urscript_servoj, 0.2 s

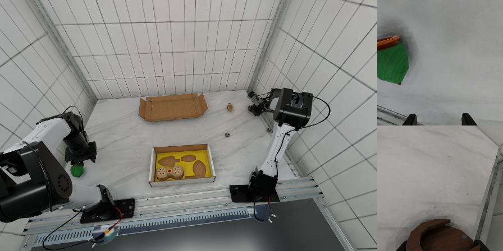R joints -24 127 82 0 -27 -57, 519 -507 29, 77 9 -63, 43 -80 41, 55. L joints 21 75 53 -66 -9 1, 184 404 90, -4 16 -99, 34 -93 -16, 39. Camera -164 -1 675, 66 -7 -75, -11 -99 0
servoj([-0.4114, 2.2132, 1.4226, 0.0071, -0.4732, -0.9892]) # right
rq_move(104) # right
servoj([0.3683, 1.3159, 0.9187, -1.1547, -0.1572, 0.0215]) # left
rq_move(148) # left

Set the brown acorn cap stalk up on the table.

rq_move(128) # right
servoj([0.4824, 1.4115, 0.9987, -1.1393, -0.2407, -0.0716]) # left
rq_move(150) # left
